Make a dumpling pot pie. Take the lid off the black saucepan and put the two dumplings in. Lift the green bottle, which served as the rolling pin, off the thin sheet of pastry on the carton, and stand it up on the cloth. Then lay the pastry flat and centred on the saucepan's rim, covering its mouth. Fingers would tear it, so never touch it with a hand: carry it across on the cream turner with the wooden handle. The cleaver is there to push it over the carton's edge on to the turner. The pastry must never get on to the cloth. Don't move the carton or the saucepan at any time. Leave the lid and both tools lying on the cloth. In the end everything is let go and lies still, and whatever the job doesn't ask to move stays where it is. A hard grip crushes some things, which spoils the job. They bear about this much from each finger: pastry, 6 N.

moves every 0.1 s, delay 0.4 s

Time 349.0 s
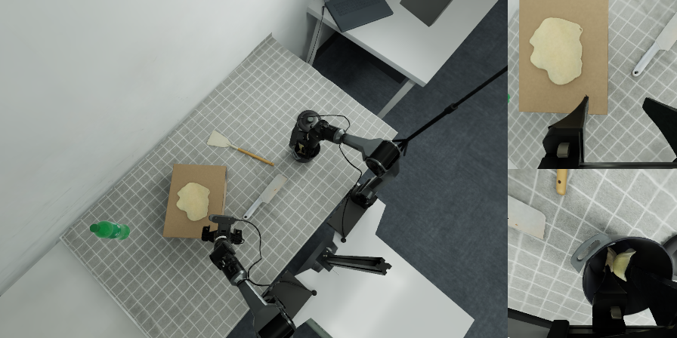C575 R559805359495600505523497597037 L471785271490591540598516489091

R466491500500503504500 L526519519499515495488
R463499501500504504500 L525521519499515495488
R459502501500504505500 L525523520499516495494
R457502502501504505500 L525525520500516495486
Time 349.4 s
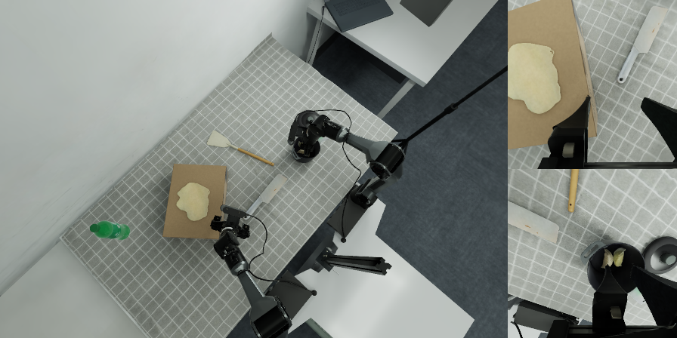C575 R554794359492600506524496597037 L480789278502592539595511470085

R455501504502504507500 L524527521500515495486
R454501505502504507500 L523528520500515495493
R454501505502504507500 L517522517500512497494
R453501504502504507500 L513517513501509498494
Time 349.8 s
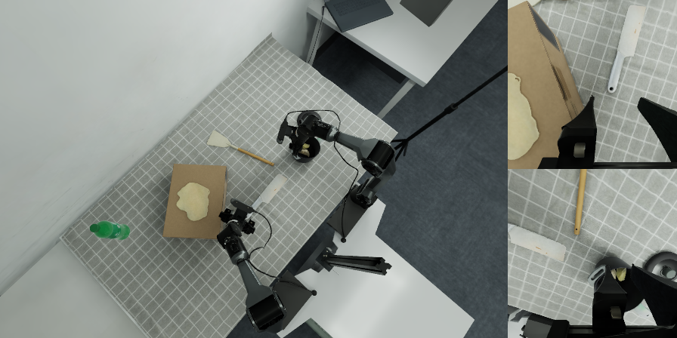C575 R542795359489599507527497596037 L489795284513592536588505454070

R454500504502504507500 L510513511501506498500
R454501505502504508500 L506509508501503498500
R454501506502504508500 L503505505
R454501506502504508500 L501503503
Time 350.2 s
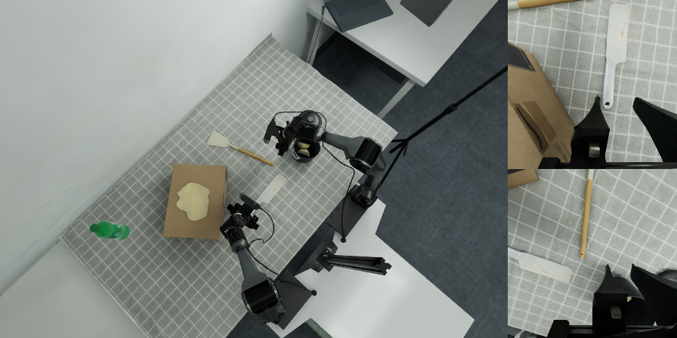C575 R527797360484598509532497595037 L496803289523592532580501440056

R454502505503504508500 L501502503
R454503505503504508500 L501502502
R455503505503504507500 L500502502
R460503506503504507506 L501502502
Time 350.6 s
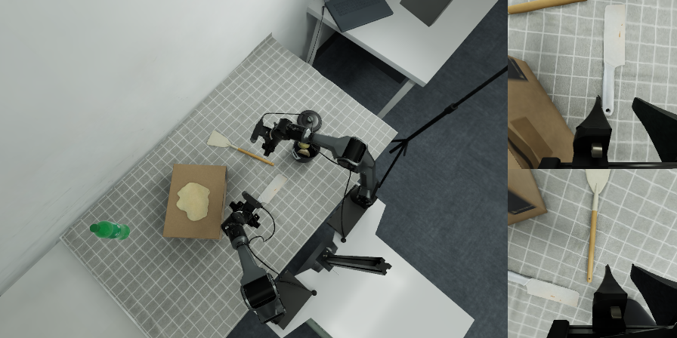C575 R513799361478597510536498593037 L498806290526591532577500437054

R466501506503503506506
R472500505503502505500
R476498505503502505500
R481497505502502504500
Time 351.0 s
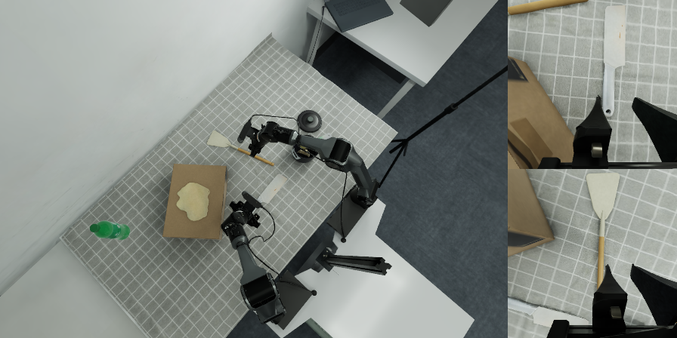C575 R498803362471595513541500591038 L498806291526591532577500437054

R484496505502501504500
R487496504502501503500
R489496504502501503500
R489495503502501503500
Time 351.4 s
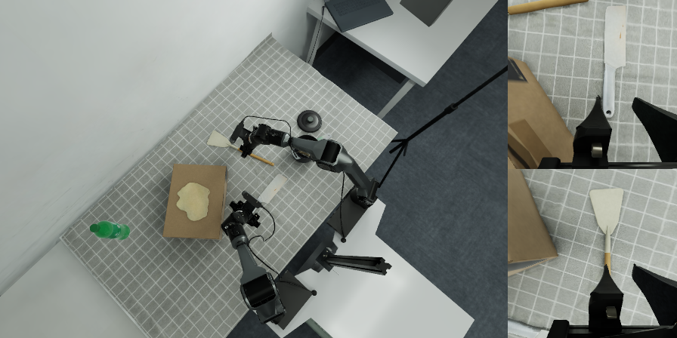C575 R490805362468594515543500590042 L498806291526591532578500437054

R489495504502500503500
R488495504503500503500
R491494504503500502500
R494493503
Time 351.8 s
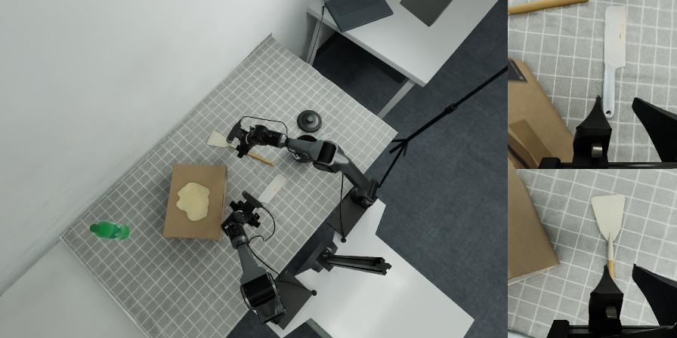C575 R486807363466593516545501589042 L498806291526591532578500437054

R497493503
R498493503
R498493503
R498493503
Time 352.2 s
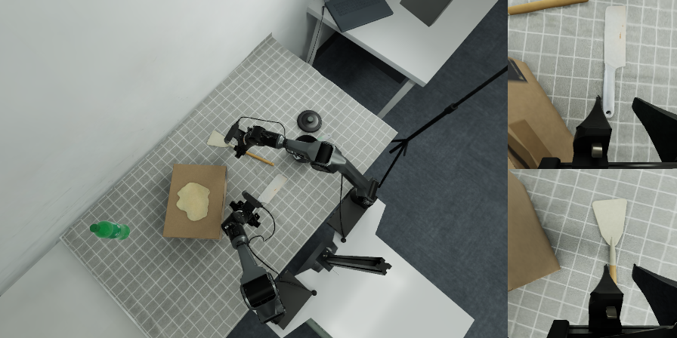C575 R483808363465592517545501589042 L498806291526591532578500437054

R499494503
R500496502
R500497501
R500498500
R500498500
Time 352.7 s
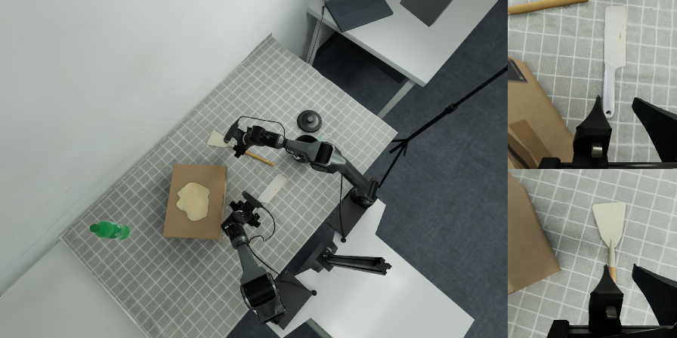C575 R483807363464592518545500589042 L498806291526591532578500437054

hold
hold
R499504501 L501506501
R496510502 L502511503
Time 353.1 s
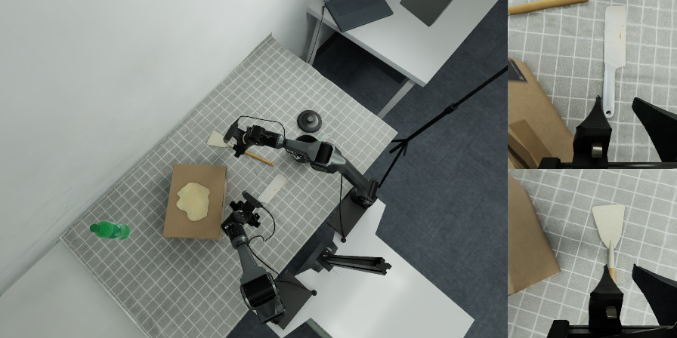C575 R482806364464592518545500589042 L498806291526591532578500437054

R493516504500500500495 L504517505500500500494
R492522504499500500495 L505519505499500500494
R493521504499500500495 L506519504
R493518504 L505517502
R493514504 L504514501
R494509503 L503510499
